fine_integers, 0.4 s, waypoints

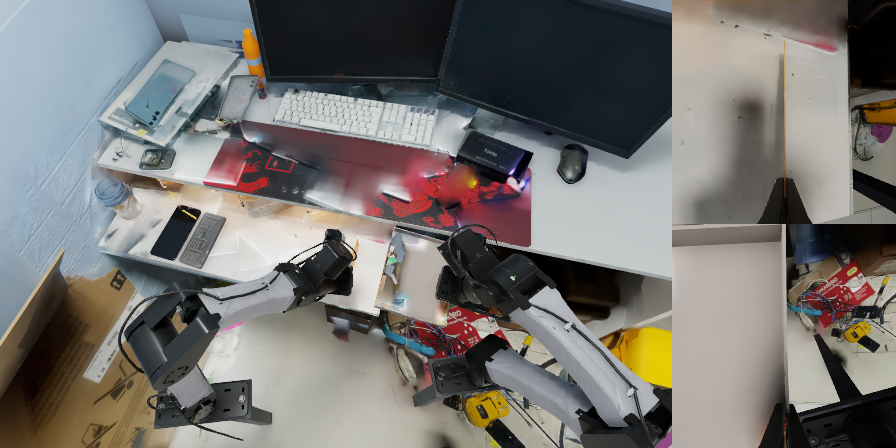R 150 -251 155, 30 2 -95, -38 -92 -14, 2. L 248 -31 50, 37 -43 -83, -31 -89 32, 1. Camera -97 5 936, 49 -3 -87, -10 -99 -2
14962,-25052,15455,-29662,6169,-4453,233,24762,-3124,4991,26558,-3280,6104,149

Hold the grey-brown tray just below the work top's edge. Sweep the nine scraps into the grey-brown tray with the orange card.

14381,-26010,19448,-31243,5074,-3831,0,24332,-3063,4238,26533,-3436,5879,4230
